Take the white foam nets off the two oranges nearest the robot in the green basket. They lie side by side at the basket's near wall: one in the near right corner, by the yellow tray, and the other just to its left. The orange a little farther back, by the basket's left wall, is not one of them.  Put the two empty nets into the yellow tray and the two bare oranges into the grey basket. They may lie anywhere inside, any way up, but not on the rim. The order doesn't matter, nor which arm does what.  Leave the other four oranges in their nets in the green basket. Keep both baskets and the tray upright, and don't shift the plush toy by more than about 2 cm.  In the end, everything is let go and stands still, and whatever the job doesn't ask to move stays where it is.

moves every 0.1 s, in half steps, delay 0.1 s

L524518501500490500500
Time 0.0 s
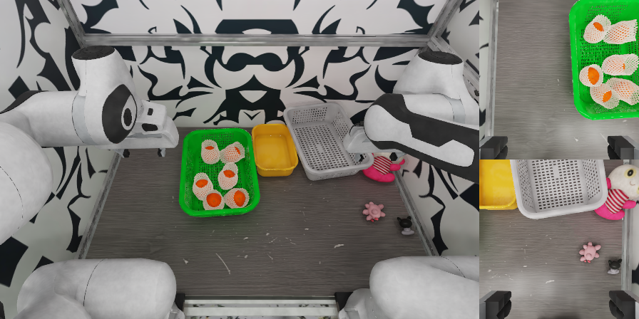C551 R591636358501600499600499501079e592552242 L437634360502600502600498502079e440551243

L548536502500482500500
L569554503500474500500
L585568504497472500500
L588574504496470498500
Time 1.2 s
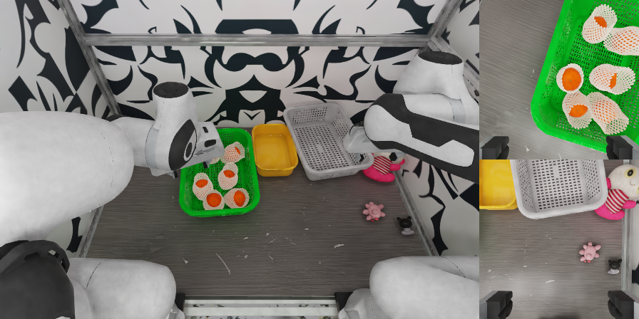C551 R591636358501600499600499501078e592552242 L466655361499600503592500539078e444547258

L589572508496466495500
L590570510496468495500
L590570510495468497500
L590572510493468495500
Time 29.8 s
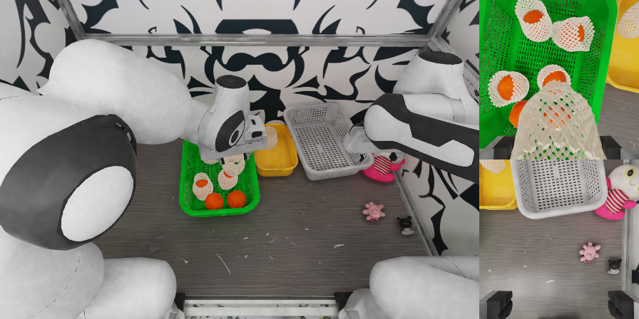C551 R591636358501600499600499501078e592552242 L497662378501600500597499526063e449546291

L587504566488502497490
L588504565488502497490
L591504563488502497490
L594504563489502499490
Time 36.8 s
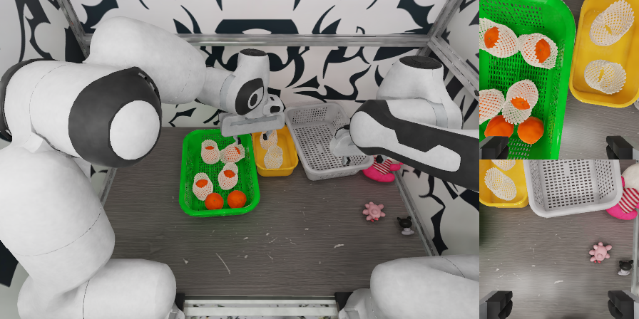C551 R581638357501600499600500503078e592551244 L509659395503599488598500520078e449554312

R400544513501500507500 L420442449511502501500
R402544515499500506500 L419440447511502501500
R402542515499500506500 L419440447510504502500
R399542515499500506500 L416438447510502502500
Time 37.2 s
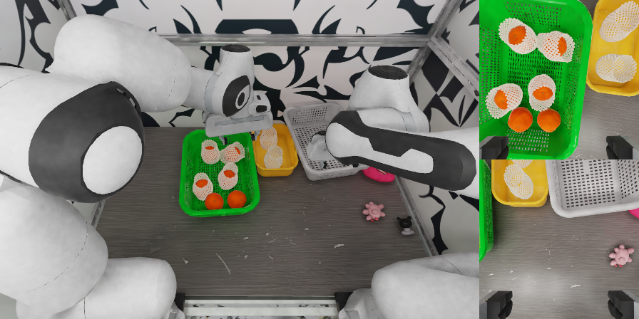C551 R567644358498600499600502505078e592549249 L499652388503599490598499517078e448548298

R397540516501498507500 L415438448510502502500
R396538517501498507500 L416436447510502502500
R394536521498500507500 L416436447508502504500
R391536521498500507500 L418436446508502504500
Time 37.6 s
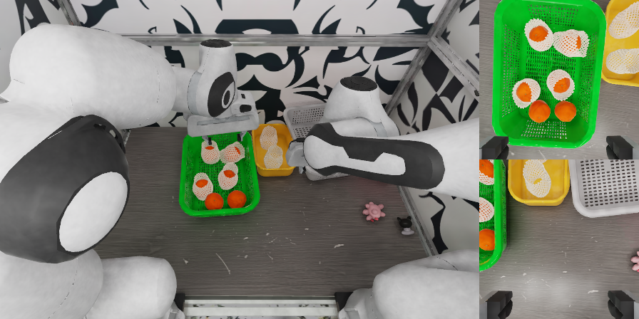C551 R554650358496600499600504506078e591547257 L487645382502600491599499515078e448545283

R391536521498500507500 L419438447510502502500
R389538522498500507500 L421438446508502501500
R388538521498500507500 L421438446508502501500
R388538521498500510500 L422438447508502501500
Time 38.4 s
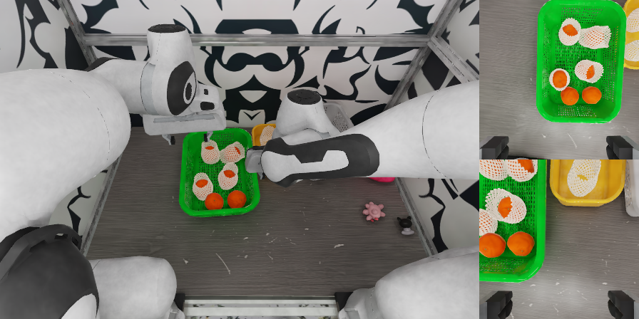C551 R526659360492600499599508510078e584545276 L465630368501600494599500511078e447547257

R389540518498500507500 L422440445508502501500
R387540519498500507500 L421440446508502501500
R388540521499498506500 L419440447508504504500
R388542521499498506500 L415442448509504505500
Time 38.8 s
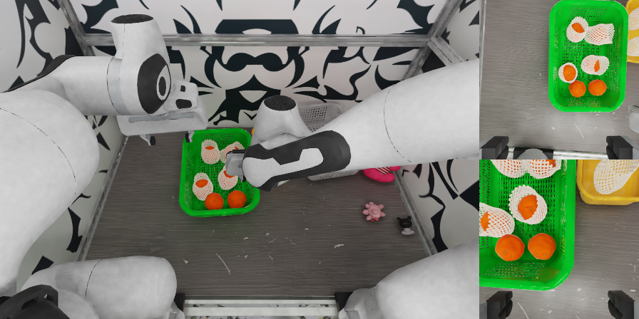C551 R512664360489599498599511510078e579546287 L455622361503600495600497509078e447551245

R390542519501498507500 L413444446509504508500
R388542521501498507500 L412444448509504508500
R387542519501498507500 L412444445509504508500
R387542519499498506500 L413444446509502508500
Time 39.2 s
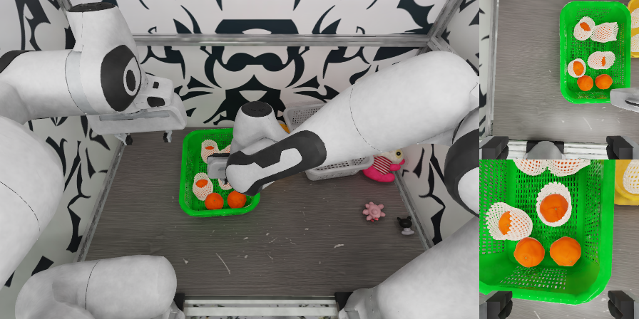C551 R498669361487599498599513511078e574549298 L444615354504600496600497506078e447555237

R390548519499498506500 L423450452508502507500
R395550520501498507500 L435458460506502508500
R405550520501498507500 L445466467506502508500
R424544520 L457472475505500509500
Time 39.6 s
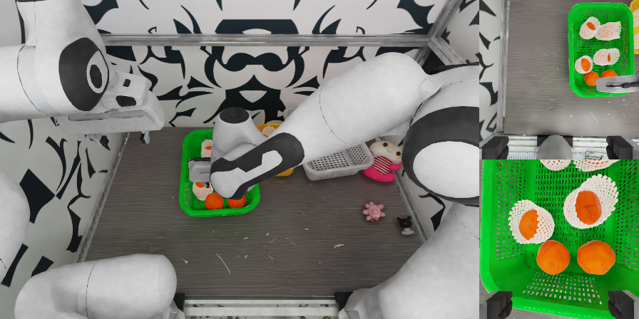C551 R484674361485599497598515513078e568554307 L435608348504600498600496505078e448559230

R448544521 L466480484503500507500
R465544520 L473484488503500507500
R477542519 L478486492503498507500
R481538515 L478488492503498507500
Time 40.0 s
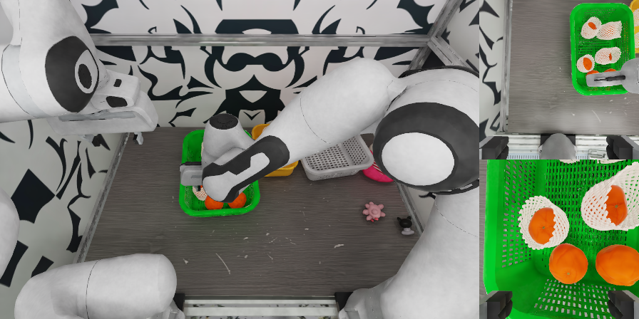C551 R478680362484599496598517513078e563559313 L433607347504600499600497504078e448560228

R483532514 L478488492503498507500
R482528512 L478488492503498507500
R482526512 L482488494502498506500
R482526512 L491490495
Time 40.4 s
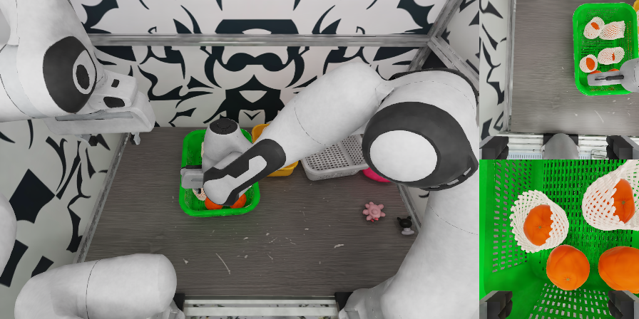C551 R478684362484599496598517513078e562561316 L431606346501600500600499504078e448560228

R483526514 L497494497
R483520514
R483514514
R483510514 L503502503
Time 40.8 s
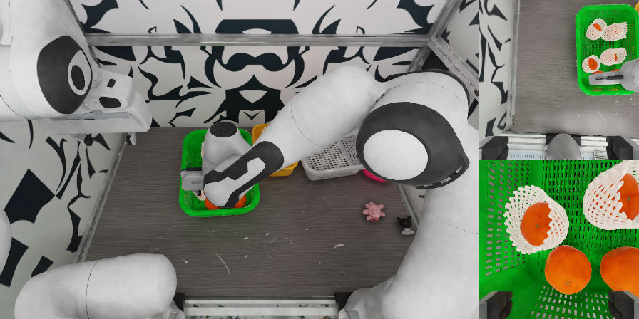C551 R478687362484599496598517513078e561562317 L430605345500600501600500504078e448561227

R484508513 L503502503
R486508511 L503502503
R491506508 L503502503
R495504504 L503502503
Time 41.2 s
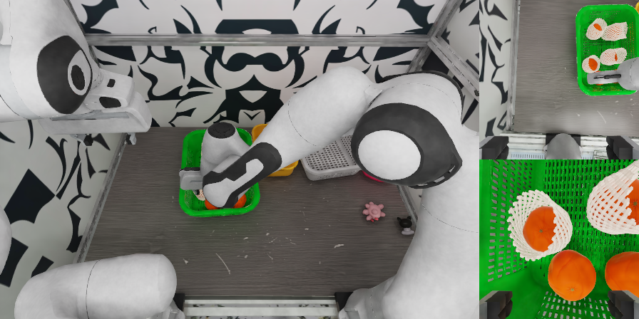C551 R476688364483599497598517513078e560563318 L430605345500600501600500505078e448561227

L503502503
L503502503
hold
R502496499
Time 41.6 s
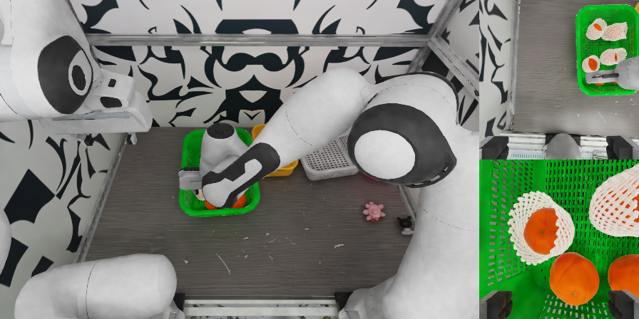C551 R476688364483599497598517513078e559564319 L431605345500600501600500505078e447561227

R502496499
R502496499
R502496499
R502496499
R502496499
R502496499
R502498499
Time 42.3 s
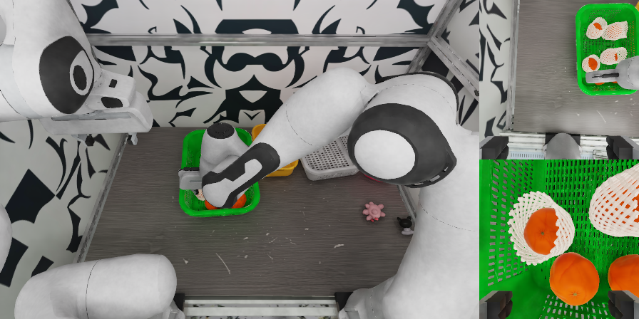C551 R476688364483599497598517513078e559564319 L431606345500600500600500505078e447561227

R502498499
R502498499
R502498499
R502498499
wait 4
R500520497
R497540497
R497552497
R497562500
R497566500
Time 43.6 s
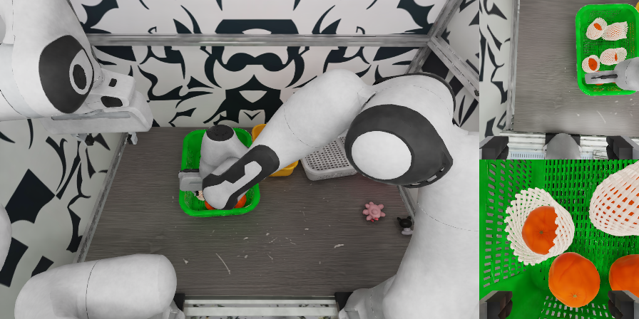C551 R476690364484599498598517513078e558565319 L431606346500600500600500505078e447561227

R497562503
R495548504
R494540505
R492536506
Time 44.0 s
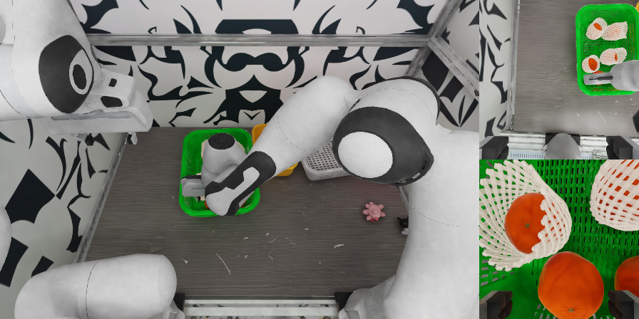C551 R476697363484599498598516513078e556568322 L431606346500600500600500505078e447561227

R492534506
R491532508
R494532505
R497532505
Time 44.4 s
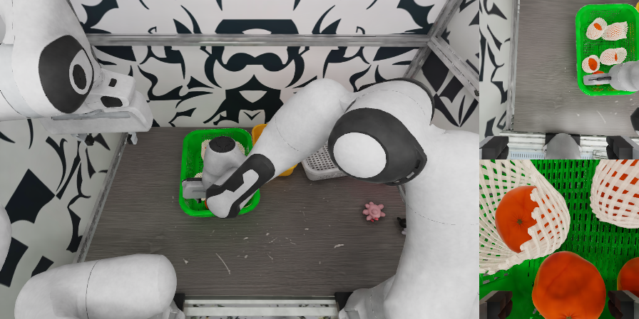C551 R477700363484599498598516513078e555569322 L431606346500600500600500505078e447561227

R498534504
R498530504
R495524504
R495520504
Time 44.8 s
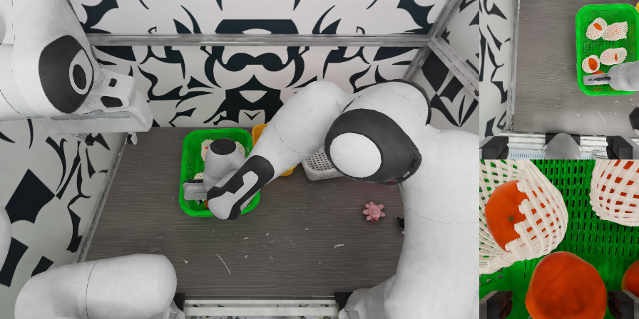C551 R477702362484599498598517513078e554570323 L431606346500600500600500505078e447561227

R495518504
R497518505
R497518505
R495516504
R495512504
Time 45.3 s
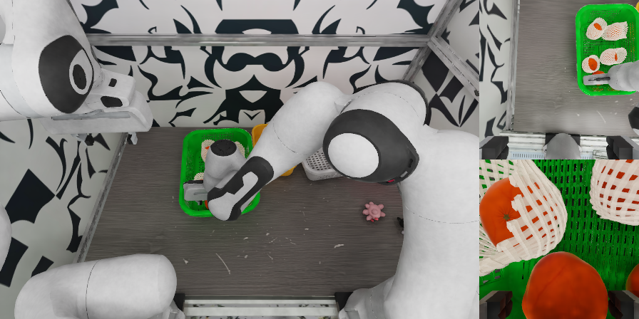C551 R477703362483599498598517513078e554571324 L431606346500600500600500505078e447561227

R494506505
R494502505
R497500503
hold
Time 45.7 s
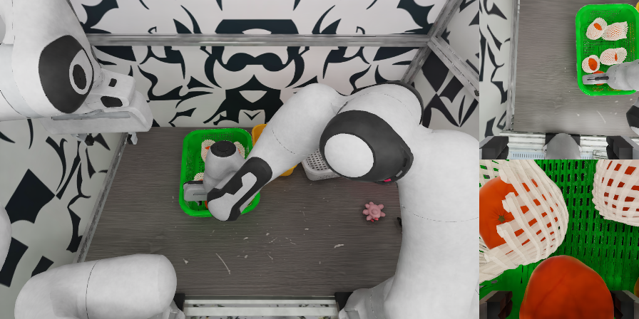C551 R476704363483599498598517513078e553572324 L431606346500600500600500505078e447561227

hold
hold
R502500499500500500467
R502500499500500500467
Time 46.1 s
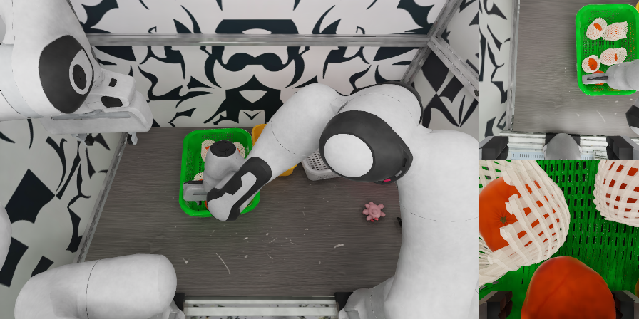C551 R476704363483598498598517513071e553572324 L431606346500600500600500505078e447561227

R502500499500500500481
R502500499500500500487
R502500499500500500487
R502500499500500500487
R510484497
R518470493
R528456490
R536442487
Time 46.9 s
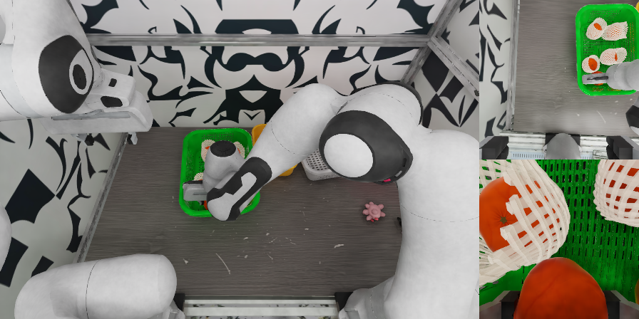C551 R476704363483598498598517513060e553572324 L431606346500600500600500505078e447561227

R542416485499500493490
R542392482498500488490
R536362481499500480490
R528340480501500476490
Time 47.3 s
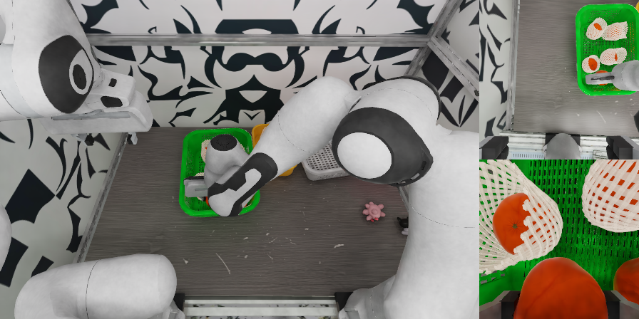C551 R479696364486599499598514514060e557566320 L431606346500600500600500505078e447561227

R548346490501502476490
R567362503502502478490
R587410515500500484490
R601452524500500490490
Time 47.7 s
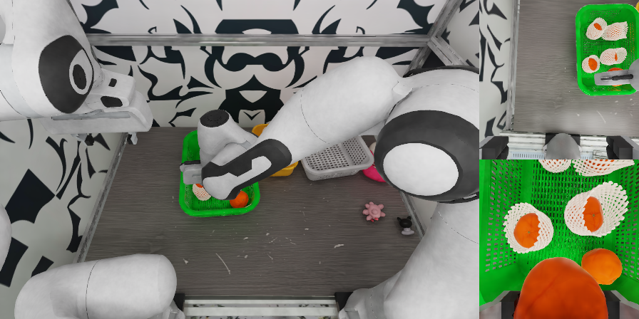C551 R483675364497600500599503514060e563557309 L431606346500600500600500505078e447561227

R609484528
R615498525
R614496524
R607490522
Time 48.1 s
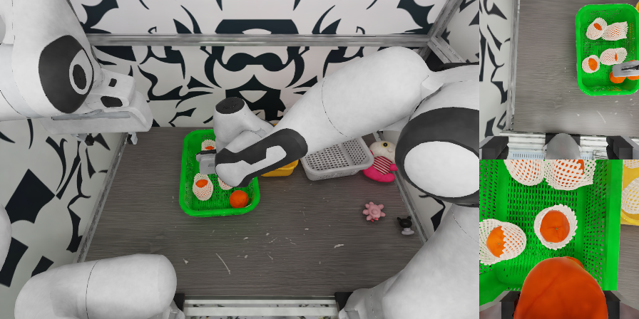C551 R497673371502600501599498513060e569554306 L431606346500600500600500505078e447561227

R603486520
R602484518
R602484518
R602486518
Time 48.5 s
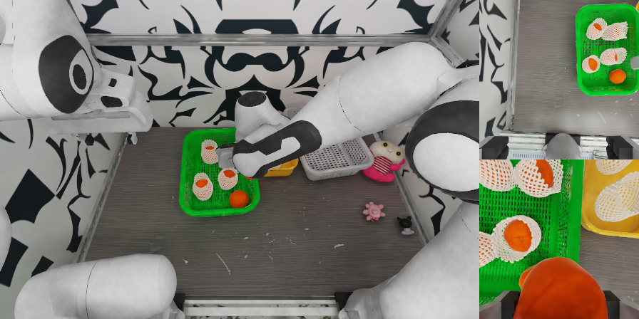C551 R511673377503600500599497514060e573552306 L431606346500600500600500505078e447561227

R602486518
R599488518499498506490
R599488518499496506490
R596488518499496506490
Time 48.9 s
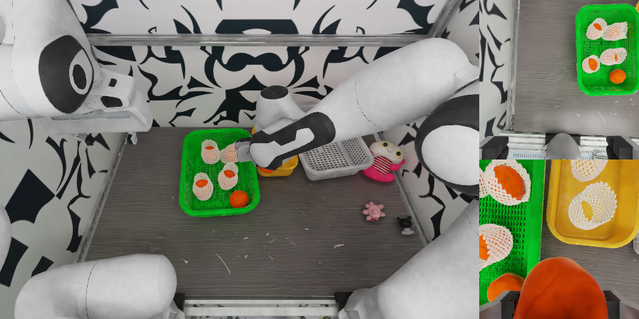C551 R525673384503600500599497514060e577551305 L431606346500600500600500505078e447561227

R596488518
R596488518
R596488518
R593488517
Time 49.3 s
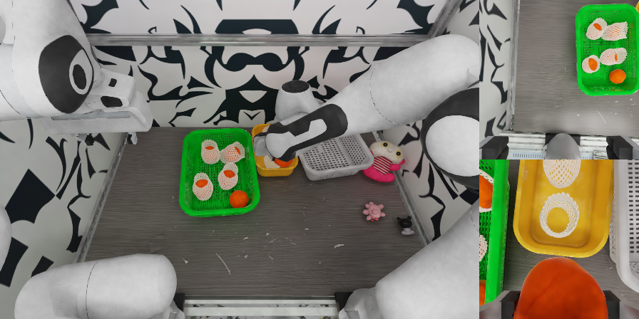C551 R539673390503600500599497515060e580551306 L431606346500600500600500505078e447561227

R593488517
R591488517499498506490
R589488518499498506490
R589488521499498506490
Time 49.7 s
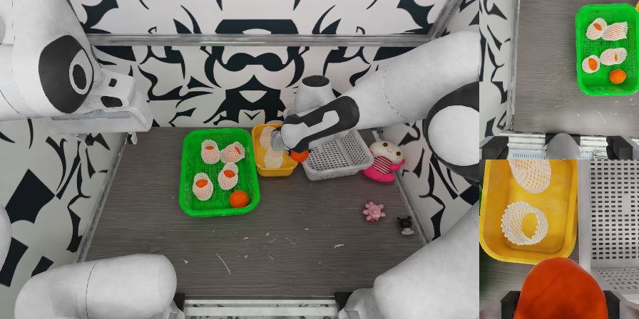C551 R553673395503600500599497515060e583551307 L431606346500600500600500505078e447561227

R587488522499498506490
R585488526501498507490
R585490532501498507490
R584492535501498507490
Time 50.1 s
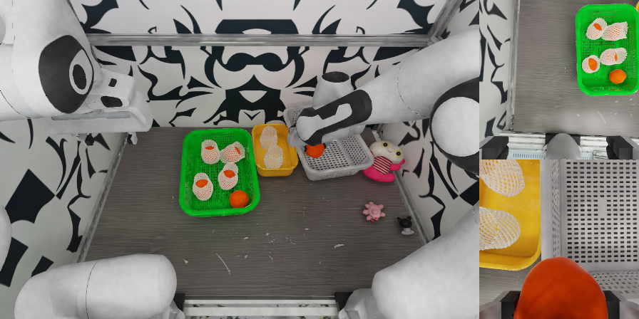C551 R567673400503600500599497516060e586551308 L431606346500600500600500505078e447561227

R583496536498498507490
R581508537498498507490
R580520539498498507490
R574528538497498505490
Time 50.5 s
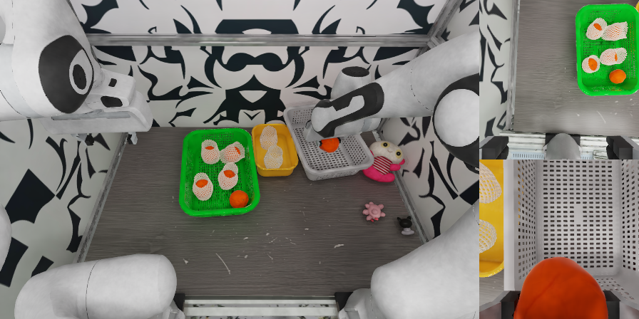C551 R581672405503600501599497516060e589551310 L431606346500600500600500505078e447561227

R556552532498498507490
R538574526498500507490
R523588520498500507490
R511594514498500507490
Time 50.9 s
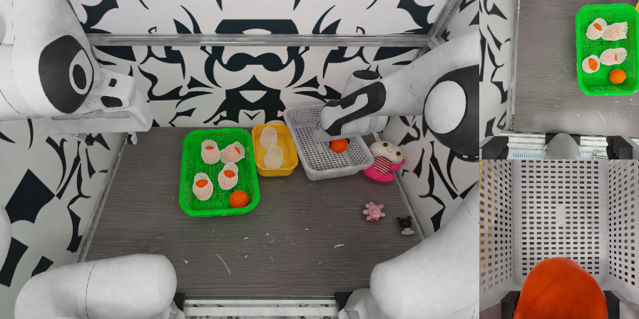C551 R591679409503600500599497516060e591555317 L431606346500600500600500505078e447561227

R504588512498498507490
R502576509501498507490
R501560507501500507490
R501542507501500507490
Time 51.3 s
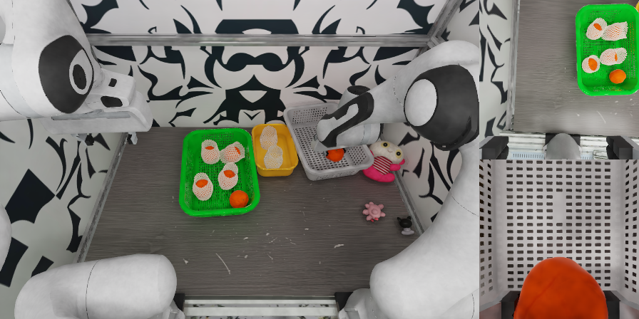C551 R591693409503600499599497517060e591561326 L431606346500600500600500505078e447561227

R502530506501500507490
R501524507501500507490
R502520506501500507490
R502520506501500507490
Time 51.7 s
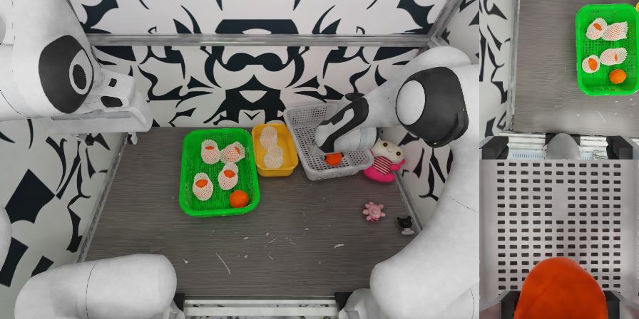C551 R591699409503600499599497517060e591564330 L431606346500600500600500505078e447561227

R501518504502500506490
R499516506502500506490
R499516506501500507490
R499514506
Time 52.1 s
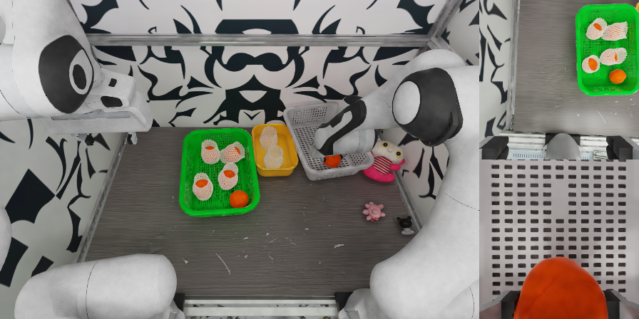C551 R592702409503600500599497517060e591566332 L431606346500600500600500505078e447561227

R499510506
R499504506
R501502504502500506490
R501498504502500506490
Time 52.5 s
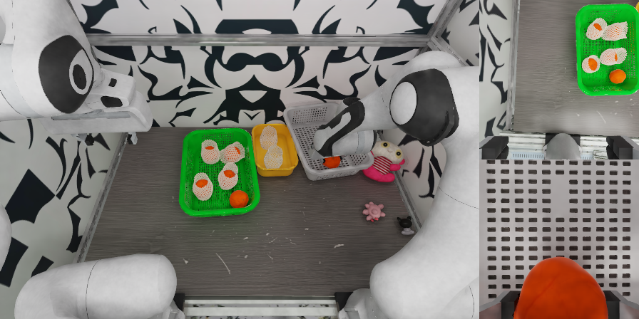C551 R592703410503600499599497517060e591567333 L431606346500600500600500505078e447561227

hold
hold
R500498503499500506520
R498498501500500503520
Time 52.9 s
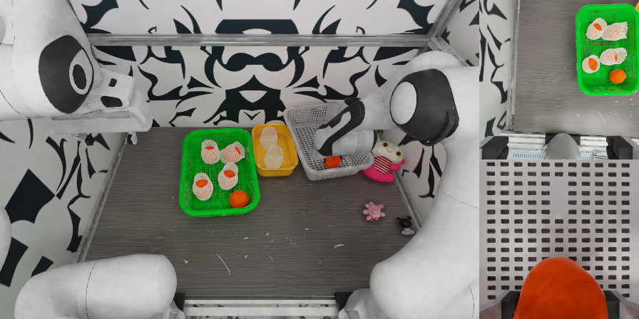C551 R592703410502600500599498517061e591567333 L431606346500600500600500505078e447561227

R496498501500500503516
R494500499
R496500498
hold
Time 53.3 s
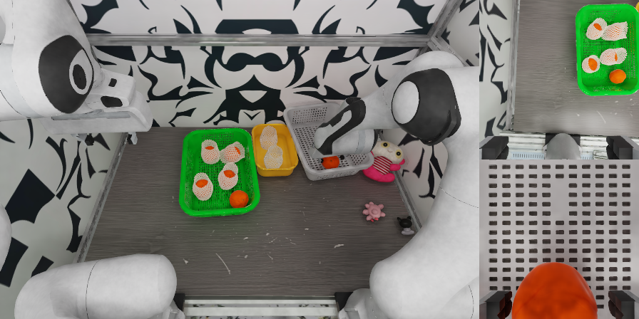C551 R592703410500600500599500517079e591567333 L431606346500600500600500505078e447561227

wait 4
R502456499
R502410499
R493370495
R488340489
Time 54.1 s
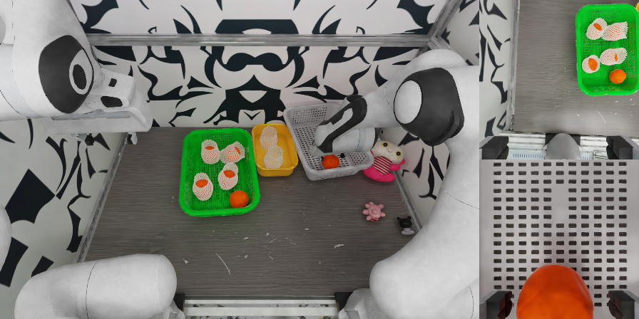C551 R592699411500600500599500517079e592565330 L431606346500600500600500505078e447561227

R465358472500500497500
R445390457501500494500
R432428444500500490500
R421464433500502487500
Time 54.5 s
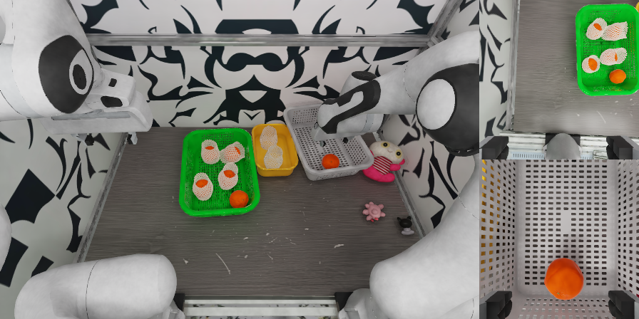C551 R587679412500600501598500518079e591556319 L431606346500600500600500505078e447561227

R416482431500502484500
R418492433500502484500
R419492434502500486500
R421490437503500485500
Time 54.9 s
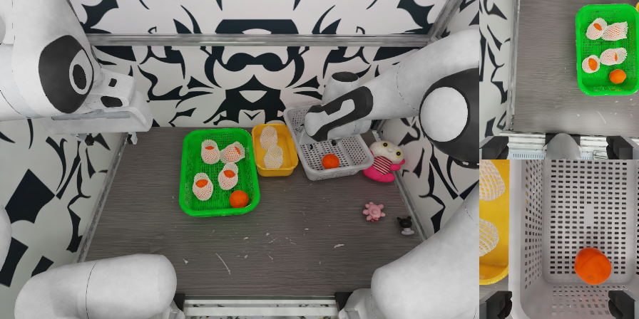C551 R573677405504600500598496519079e587553314 L431606346500600500600500505078e447561227

R423488439504500486500
R423488439506502485500
R424488438506502485500
R426488439504502486500
